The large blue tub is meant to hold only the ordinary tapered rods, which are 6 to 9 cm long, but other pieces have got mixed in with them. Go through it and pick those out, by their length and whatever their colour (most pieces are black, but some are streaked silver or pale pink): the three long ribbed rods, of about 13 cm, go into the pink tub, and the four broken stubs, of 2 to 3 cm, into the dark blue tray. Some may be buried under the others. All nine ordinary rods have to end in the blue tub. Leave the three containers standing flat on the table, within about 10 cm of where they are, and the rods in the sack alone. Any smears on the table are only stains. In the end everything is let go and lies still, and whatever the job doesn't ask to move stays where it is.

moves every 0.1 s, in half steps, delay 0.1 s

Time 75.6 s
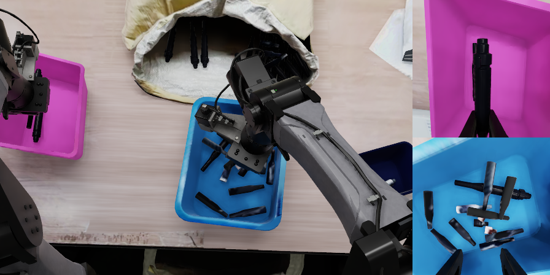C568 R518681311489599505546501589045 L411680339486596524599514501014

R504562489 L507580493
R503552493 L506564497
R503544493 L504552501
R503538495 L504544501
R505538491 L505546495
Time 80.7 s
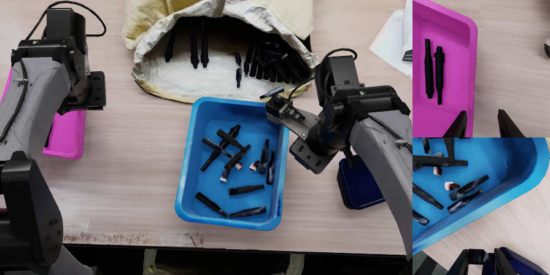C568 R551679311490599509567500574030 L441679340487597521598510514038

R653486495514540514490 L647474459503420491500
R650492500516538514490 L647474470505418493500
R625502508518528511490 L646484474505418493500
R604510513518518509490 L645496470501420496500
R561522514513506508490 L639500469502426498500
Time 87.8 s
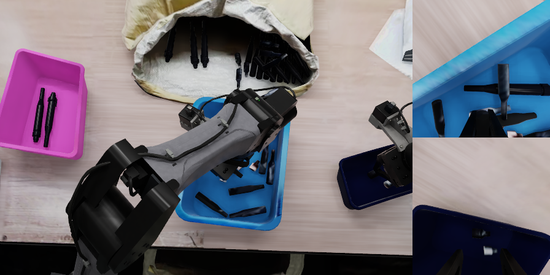C568 R590689309486597518587503549044 L504692310476597511562506578014

R501464504506500497500 L501492433508494489490
R503464504508500497500 L503496445508494489490
R503468504506500497500 L513510467508494487490
R500480500 L518522489510492484490
R500494500 L516522497508494487490
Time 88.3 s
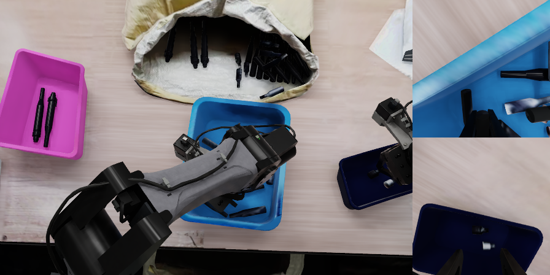C568 R591684310488597521587500549044 L502696299475596511562507578014

R497504496 L518516501508494487490
R500504498 L523502506508496487490
R500504500 L519496505506496489490
L515492504503498491514
L512492500503498493514
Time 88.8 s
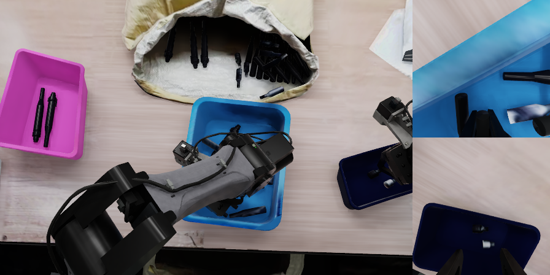C568 R590684309487597521587501549044 L503699299478597513561503579014

L510492500501498494512
L510492500501498494500
L508492501501498494500
L508492501
L506490501
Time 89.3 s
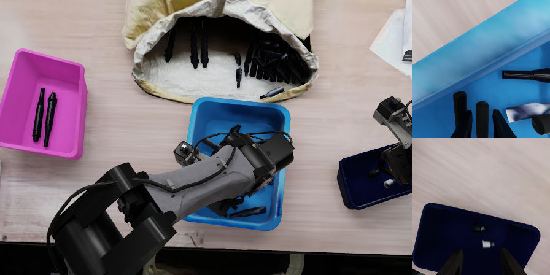C568 R590684309487597521587501549044 L503700299479597513560503580026

L504490501
L504472501
L503456504
L503428506
L499408506
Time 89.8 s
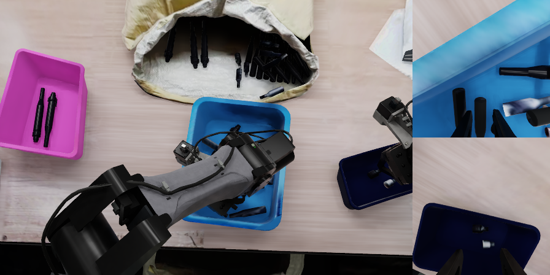C568 R590684309487597521587501549044 L504697299481597514560500580026

L495400505
L488416524497500507500
L485434543494500511500
L482454554494500511500
L479482556490502514512
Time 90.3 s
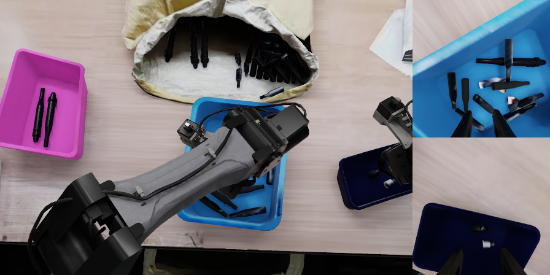C568 R590684309487597521587501549044 L509680306487598518559493581026

L477508544489504518512
L480518540489506518507
L483516535490506516500
L485510531492506513500
L484510527492504511500
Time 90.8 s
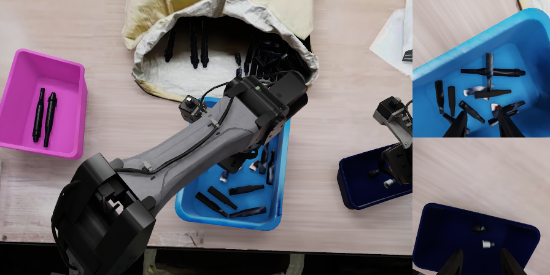C568 R590684309487597521587501549044 L509678315485598516558495581038

L483510519492504511500
L483516517492504511500
L483520517492504511500
L485522519494504511500
L485522521494504511500
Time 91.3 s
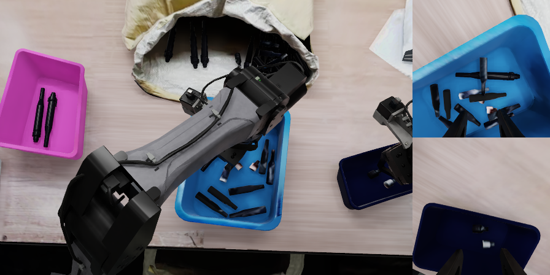C568 R590684309487597521587501549044 L509678318485598516558496581038

L486518516494504511500
L488516516495504509500
L486514512495502509500
L486512510495502509500
L486514510495502509500
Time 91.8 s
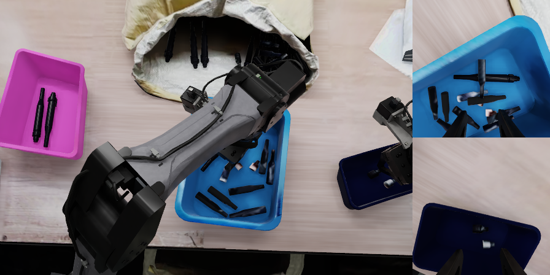C568 R590684309487597521587501549044 L509679319484598515559497581038

L486514510495502509500
L485512509495502509500
L488506504497502507500
L492500499
L496496499
